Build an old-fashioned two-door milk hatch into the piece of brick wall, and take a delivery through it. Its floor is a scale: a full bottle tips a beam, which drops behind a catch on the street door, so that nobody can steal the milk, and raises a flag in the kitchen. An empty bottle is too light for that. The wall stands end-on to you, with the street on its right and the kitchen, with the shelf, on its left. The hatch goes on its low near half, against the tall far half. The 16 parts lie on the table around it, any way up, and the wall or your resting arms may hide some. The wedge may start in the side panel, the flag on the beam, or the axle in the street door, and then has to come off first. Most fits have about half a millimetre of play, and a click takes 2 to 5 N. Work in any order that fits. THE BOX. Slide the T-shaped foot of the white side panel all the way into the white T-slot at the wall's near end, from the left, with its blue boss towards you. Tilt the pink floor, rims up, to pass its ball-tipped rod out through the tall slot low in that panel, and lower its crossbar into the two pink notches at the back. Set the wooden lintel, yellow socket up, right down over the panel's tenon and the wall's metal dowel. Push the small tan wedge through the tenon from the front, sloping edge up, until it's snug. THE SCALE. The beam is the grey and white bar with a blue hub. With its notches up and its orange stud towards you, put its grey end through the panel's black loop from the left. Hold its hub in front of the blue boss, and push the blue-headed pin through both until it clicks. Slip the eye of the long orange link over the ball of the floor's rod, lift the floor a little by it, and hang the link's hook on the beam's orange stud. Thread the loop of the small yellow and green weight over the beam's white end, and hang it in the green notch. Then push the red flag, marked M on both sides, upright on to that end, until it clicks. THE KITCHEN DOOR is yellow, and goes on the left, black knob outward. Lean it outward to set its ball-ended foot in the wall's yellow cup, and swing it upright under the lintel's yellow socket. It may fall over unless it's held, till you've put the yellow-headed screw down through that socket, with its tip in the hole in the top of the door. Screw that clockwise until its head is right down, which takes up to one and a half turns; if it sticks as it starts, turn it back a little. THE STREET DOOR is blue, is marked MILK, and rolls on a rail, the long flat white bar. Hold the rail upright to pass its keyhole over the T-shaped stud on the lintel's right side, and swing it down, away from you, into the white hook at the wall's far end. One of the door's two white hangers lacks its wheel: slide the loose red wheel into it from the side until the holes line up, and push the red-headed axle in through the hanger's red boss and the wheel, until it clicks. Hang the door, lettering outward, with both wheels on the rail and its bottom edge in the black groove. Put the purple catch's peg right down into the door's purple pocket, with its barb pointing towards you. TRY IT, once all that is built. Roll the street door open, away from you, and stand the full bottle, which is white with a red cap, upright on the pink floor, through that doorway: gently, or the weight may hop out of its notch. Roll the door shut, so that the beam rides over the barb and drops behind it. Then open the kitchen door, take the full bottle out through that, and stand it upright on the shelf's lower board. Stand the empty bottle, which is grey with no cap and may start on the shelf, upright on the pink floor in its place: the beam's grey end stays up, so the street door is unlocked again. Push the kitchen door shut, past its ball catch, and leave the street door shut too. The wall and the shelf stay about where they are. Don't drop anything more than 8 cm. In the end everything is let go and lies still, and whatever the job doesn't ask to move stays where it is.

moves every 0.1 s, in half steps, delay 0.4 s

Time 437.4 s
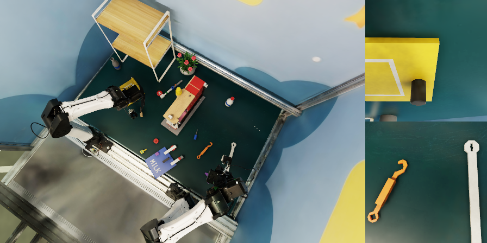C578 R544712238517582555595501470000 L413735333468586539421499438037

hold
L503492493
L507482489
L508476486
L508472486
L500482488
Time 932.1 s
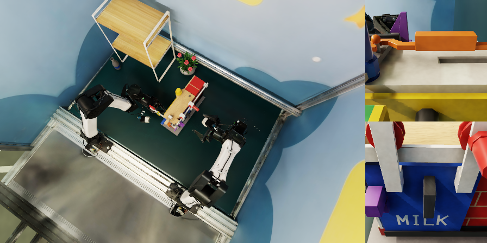C578 R521710292423533556559500581091 L478722309586500448500600501017

L480502525498494501500
L473502532498492501500
L466502548499490503500
L464502559499488503500
L468502570499484503500
L473504577498482501500
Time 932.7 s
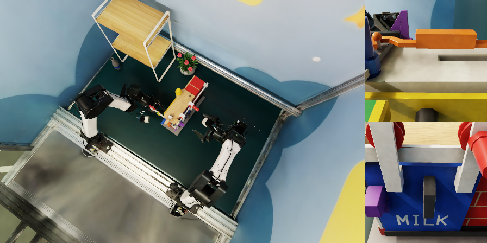C578 R521710292423533556559500581091 L476722310586500450500600500017

L484504579500482500500
L492502576500484500500
L499504569500486500500
L505502563500486500500
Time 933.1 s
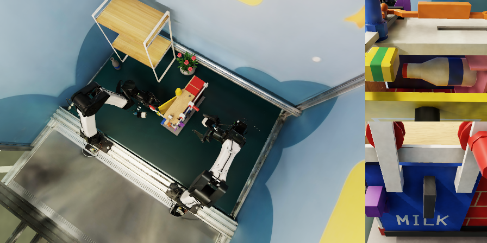C578 R521710292423533556559500581091 L471723319590501455499600499017

L507502560500486500500
L509502558502486499500
L511502555502486499500
L511502550502484499500
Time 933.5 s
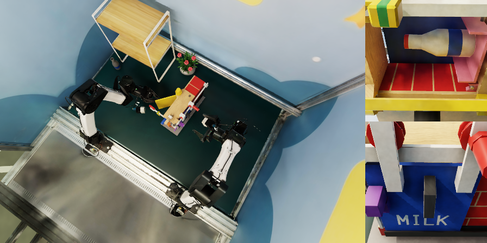C578 R521710292423533556559500581091 L469722327592501460499600499017

L513502546502486499500
L514502548502486499500
L515500550503486498500
L513500544502486499500
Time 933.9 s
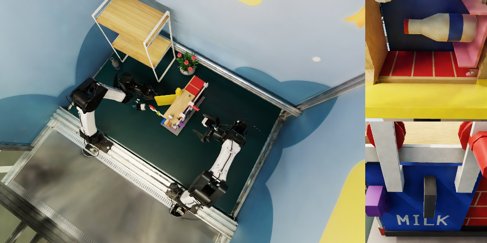C578 R521710292423533556559500581091 L469722331592501462499600499017

L514502536502486499500
L513502532502488499500
L511500529502488499500
L511502529502490499500
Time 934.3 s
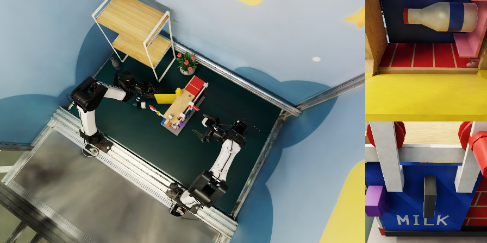C578 R521710292423533556559500581091 L470722334593501463499600499017

L512502526502490499500
L509502522502492499500
L507502515502494499500
L504502510
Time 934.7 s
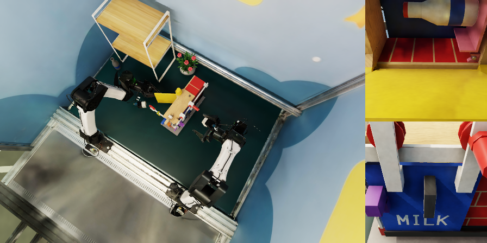C578 R521710292423533556559500581091 L470722336594501465499600499017

L502502503
hold
hold
hold
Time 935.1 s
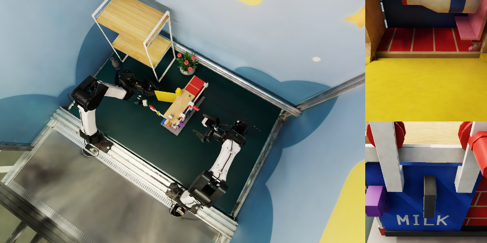C578 R521710292423533556559500581091 L471722339595501468499600499017

hold
L500502496
L502502492
L501502490500504500515
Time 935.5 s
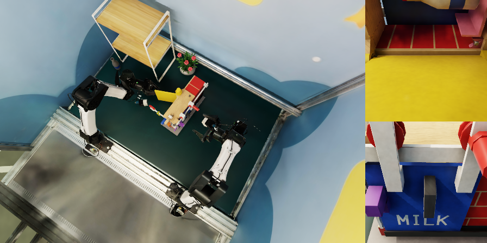C578 R521710292423533556559500581091 L471722339595501469499600500017

L501502490500504500515
L499500487500506500510
L499494484502508499500
L498492482502510499500
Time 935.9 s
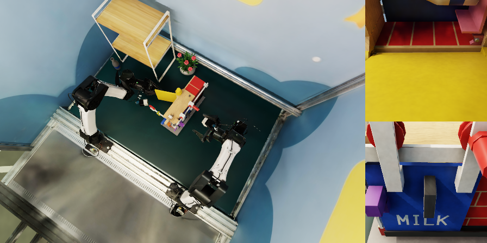C578 R521710292423533556559500581091 L471723340596500471499600500019

L497492481502510499500
L498492482502508499500
L498492485502508499500
L497492488502506499500
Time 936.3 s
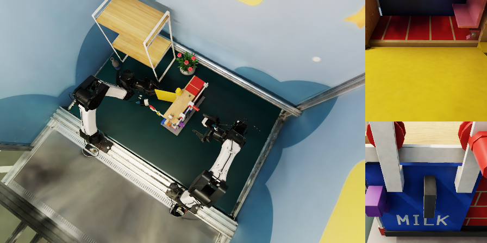C578 R521710292423533556559500581091 L472724341596501473499600499031

L497492492
L497492495
L498492497
L499492498
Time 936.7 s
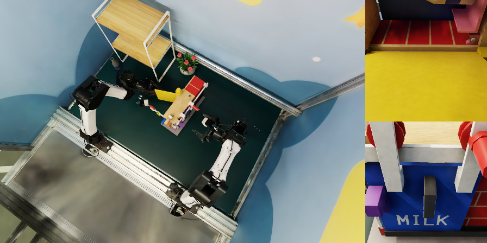C578 R521710292423533556559500581091 L472724340596501471499600499031

L500492500
L500492500
L500494500
hold
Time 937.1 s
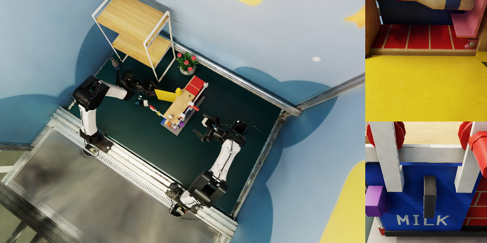C578 R521710292423533556559500581091 L471724339595501469498600498031

hold
hold
hold
L475500506500502500500
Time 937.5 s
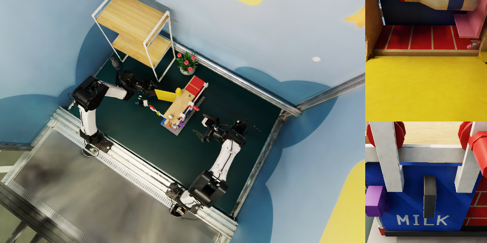C578 R521710292423533556559500581091 L471723339595501469499600499031

L453502511498504501500
L430500516486504504500
L417496526475500509500
L440492514461498513500
L467488497452500514500
L489490486444500516500
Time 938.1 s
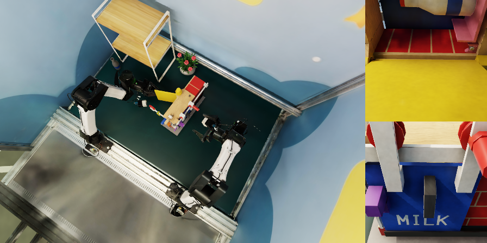C578 R521710292423533556559500581091 L468723339595501468498600498031

L495492482440502517500
L497490481440500517500
L496488483440500517500
L498486485441498519500
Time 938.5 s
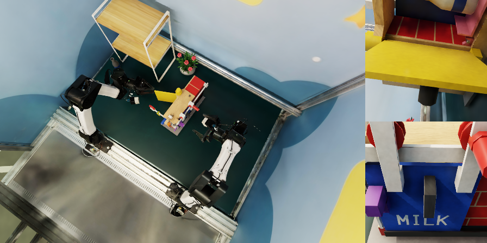C578 R521710292423533556559500581091 L459722341596501471493598481031

L499486487442498518500
L499488487441498519500
L499494487438498518500
L497496488438496518500
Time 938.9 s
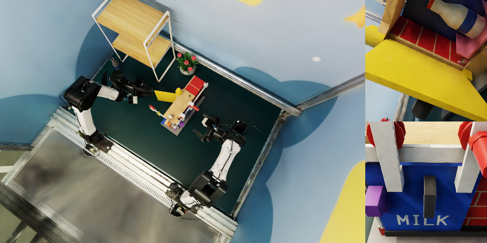C578 R521710292423533556559500581091 L458722338595500469485588455031

L498494489440496517500
L498488489442496518500
L500486488442496518500
L500486488442498518500
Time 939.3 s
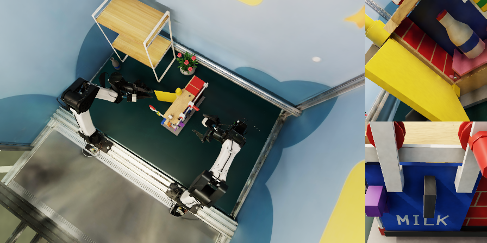C578 R521710292423533556559500581091 L458721335595500469478571433031

L500492488441498519500
L499498491438496518500
L498498489436496519500
L502496492441494519500
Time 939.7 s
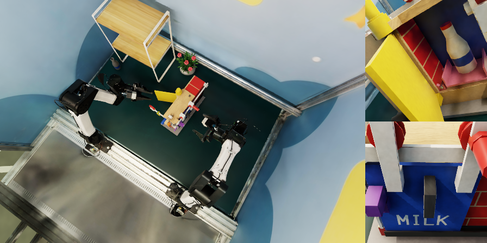C578 R521710292423533556559500581091 L457719332595500470473548416031

L507490493446492515500
L532490491461492510500
L556496488472492508500
L568500492484496505500
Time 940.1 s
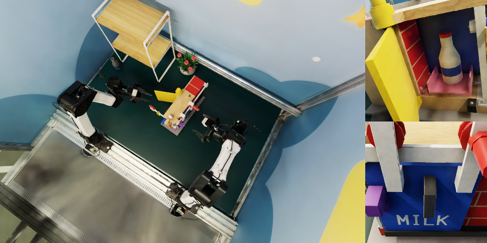C578 R521710292423533556559500581091 L457719329595500470471519406031

L570500505490498504500
L549502540
L531512561493498504500
L512524571492496505500
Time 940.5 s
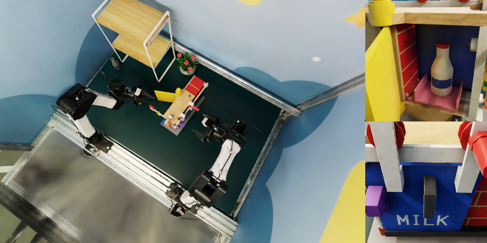C578 R521710292423533556559500581091 L462718324595500470470501405031

L502524574492496505500
L502522574493496504500
L510518572493498504500
L516516559495500503500
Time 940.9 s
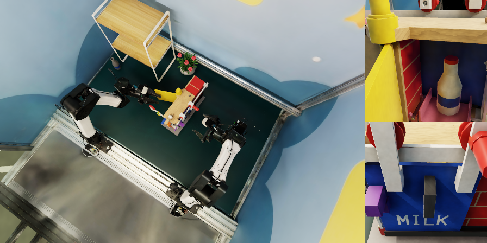C578 R521710292423533556559500581091 L470715327595499469469502405031

L517516549
L503522519495506503500
L489524498497510502500
L485526462495524503500
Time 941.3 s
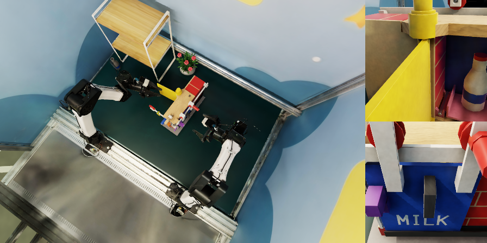C578 R521710292423533556559500581091 L471715336596499471471501404031

L488528436495536503500
L491524444495534503500
L509518442497532502500
L525518446497528502500
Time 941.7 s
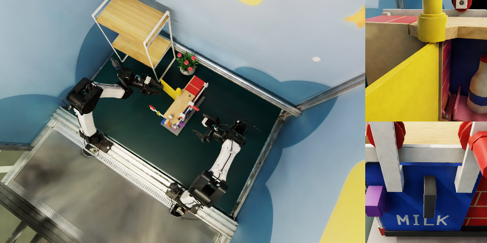C578 R521710292423533556559500581091 L473715339595499469469502405031

L533518451497526502500
L534516464497520502500
L530518481498514504500
L526518488496510505500
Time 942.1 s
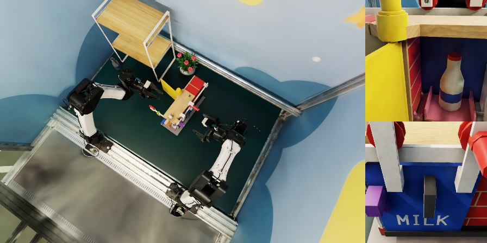C578 R521710292423533556559500581091 L472716330589500454454500411031

L523520492498508504500
L520520494497506502500
L519522497498506501500
L519522497498506501500
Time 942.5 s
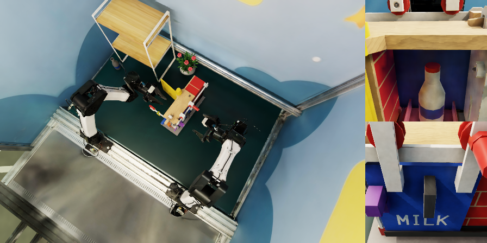C578 R521710292423533556559500581091 L477715323583500445445501417031

L521518496498506501500
L518514498
L513516501
L509518506
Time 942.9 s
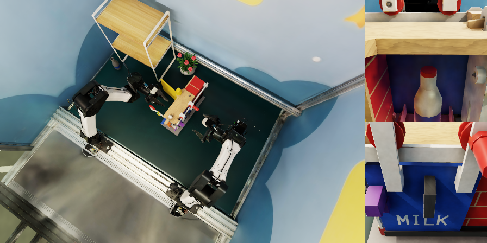C578 R521710292423533556559500581091 L479716321582500442442500418031

L507520507
L507520507
L507520507
L504518507
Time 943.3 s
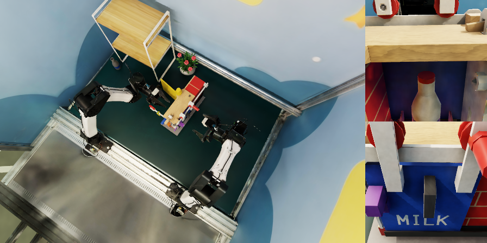C578 R521710292423533556559500581091 L481715319580500441441501420031

L502508503
hold
L501496502
hold
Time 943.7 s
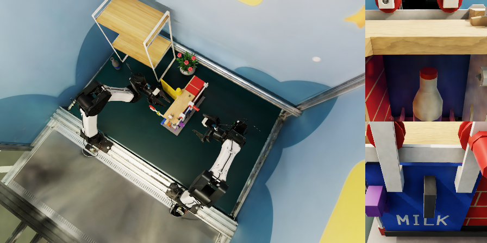C578 R521710292423533556559500581091 L481716320580500441441500420031

hold
hold
hold
hold
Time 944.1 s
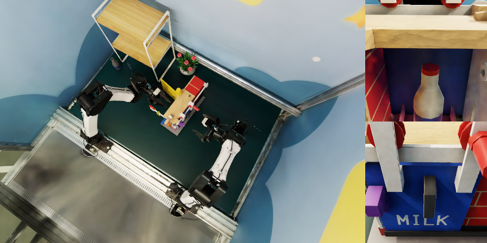C578 R521710292423533556559500581091 L482718320580500440440498420031

L525502487500498500506
L549500473500494500506
L549500473500494500500
L551500472498494501506
L545502481498492501505
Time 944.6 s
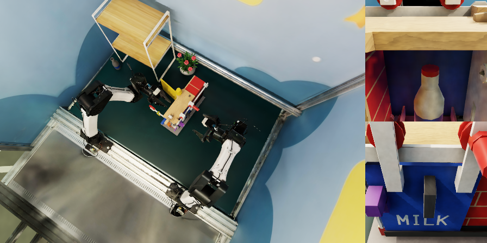C578 R521710292423533556559500581091 L482717320580500440440499420031

L544504484498492501500
L534504486498494504500
L529504486
L522504491499496503500
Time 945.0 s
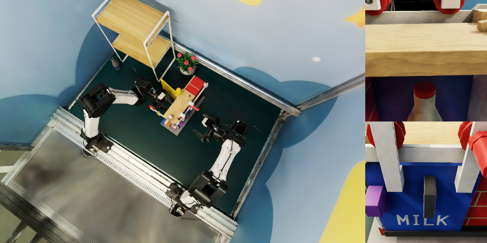C578 R521710292423533556559500581091 L488717314579499439439500421039

L522504491
L520506490
L518508491499498503500
L518506491
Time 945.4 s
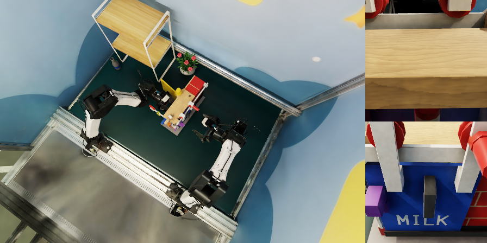C578 R521710292423533556559500581091 L493717311580499439439500420041

L518506491
L518506491
L514506496
L510506501
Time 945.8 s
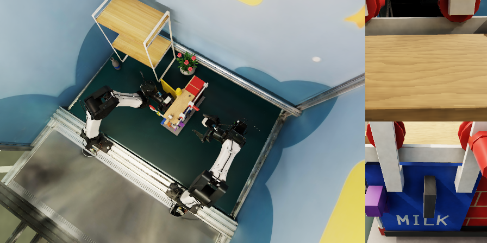C578 R521710292423533556559500581091 L495717309579499439439500421041

L507506503
L505508504
L505506504
L504506502
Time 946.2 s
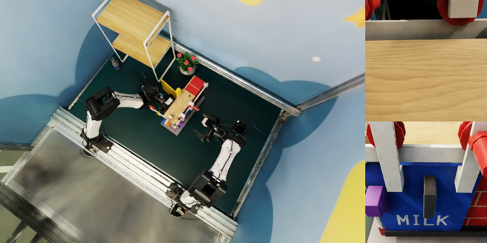C578 R521710292423533556559500581091 L497717307579500439439500421041

L503504501
hold
hold
hold
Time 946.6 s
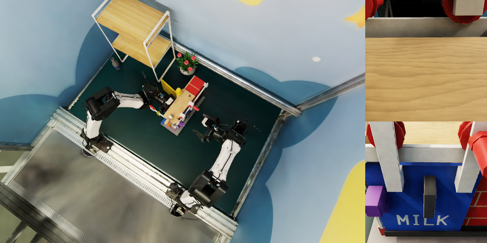C578 R521710292423533556559500581091 L498717307580500440440499420041

hold
L499500498499502498480
L499500498499502498480
L499498498499502498467
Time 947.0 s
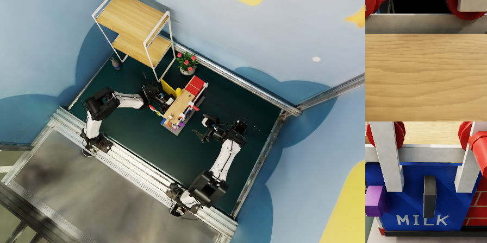C578 R521710292423533556559500581091 L498718308580500440440499420041

L500494500499502498478
L499496498500502500480
L499496498500502500480
L499496498500502500480
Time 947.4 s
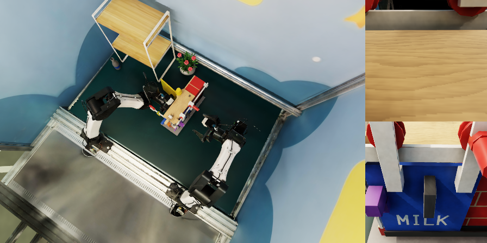C578 R521710292423533556559500581091 L498718308580500440440500420022

L499496498
L499496498
L499496498
L500496500
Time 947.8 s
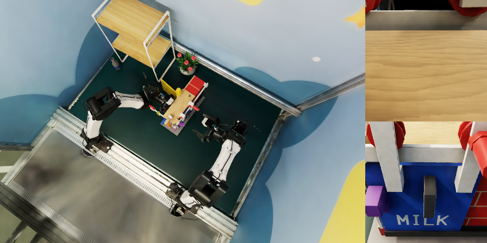C578 R521710292423533556559500581091 L498718308580500440440500420020

hold
hold
hold
hold
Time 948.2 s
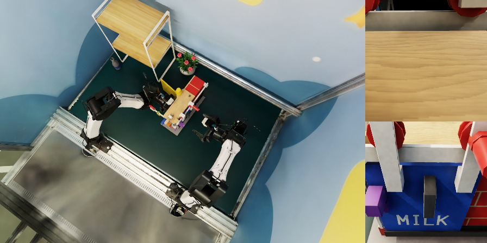C578 R521710292423533556559500581091 L498718308580500440440500420020

hold
hold
L498496501
L498494501
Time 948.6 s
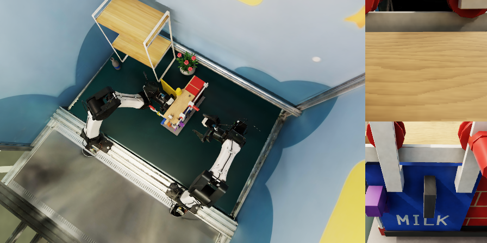C578 R521710292423533556559500581091 L498718308580500440440499420020

L497490499
L497486499
L485484507
L472482515501502497490
L455484526
L440484533501504497490
L425484545
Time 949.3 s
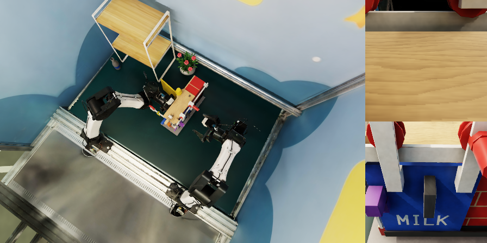C578 R521710292423533556559500581091 L498718308580500440440499420020

L417484553
L430484542505498497490
L434476545505488497490
L437468547506480494490
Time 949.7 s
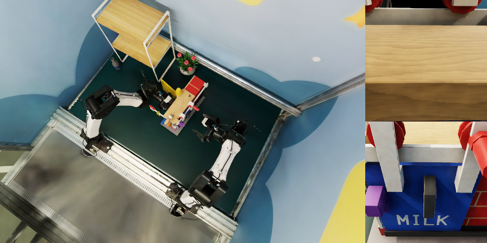C578 R521710292423533556559500581091 L495718310578500438438498422020

L442460544509478492490
L442450551511466491490
L443444555509456492490
L439438560509446492490
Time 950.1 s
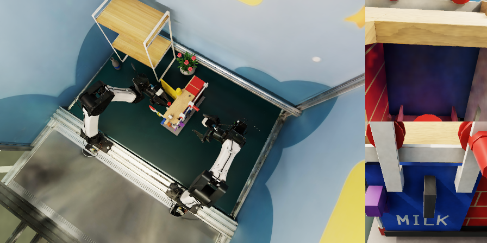C578 R521710292423533556559500581091 L483719320581500441441494419020

L439436567510440494490
L440438574510438494490
L441442575508436495490
L442450577505436497490
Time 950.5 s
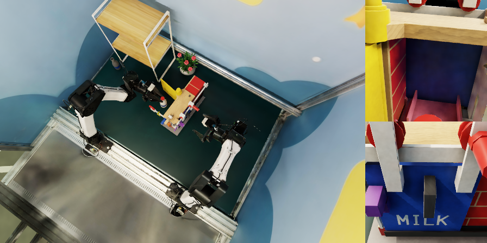C578 R521710292423533556559500581091 L474716327589501454454493411020

L442456580503436498490
L440456581503436498490
L440454581504434500490
L437454580504434500490
